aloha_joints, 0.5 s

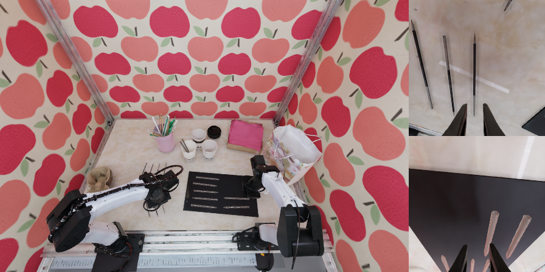R joints 1 74 42 -55 -13 93, 203 -263 47, 5 22 -98, -100 2 -5, 24. L joints -49 82 48 -55 -6 -75, 165 145 42, 10 5 -99, 43 -90 -1, 18. Camera -114 -48 890, 63 -2 -78, -1 -100 1
[-0.851, 1.436, 0.842, -0.952, -0.098, -1.310, 0.20, 0.025, 1.292, 0.742, -0.952, -0.222, 1.619, 0.25]

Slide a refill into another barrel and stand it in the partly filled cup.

[-0.851, 1.436, 0.842, -0.952, -0.098, -1.310, 0.20, 0.025, 1.291, 0.740, -1.002, -0.178, 1.648, 0.26]
